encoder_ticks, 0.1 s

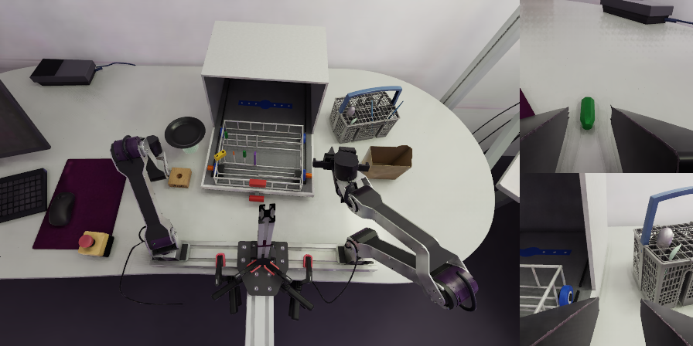R joints 29 52 22 5 29 13, 300 -231 192, 92 -7 -38, -7 -100 0, 29. L joints 17 129 43 58 -38 -22, 390 522 28, 48 81 -34, 86 -51 0, 33. Camera -188 14 920, 48 0 -88, 2 -100 1
2375,2643,2297,2107,2381,2200,29,2236,3512,2532,2709,1611,1802,33

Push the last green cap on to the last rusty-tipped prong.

2375,2643,2297,2107,2381,2200,30,2260,3566,2578,2726,1629,1812,34
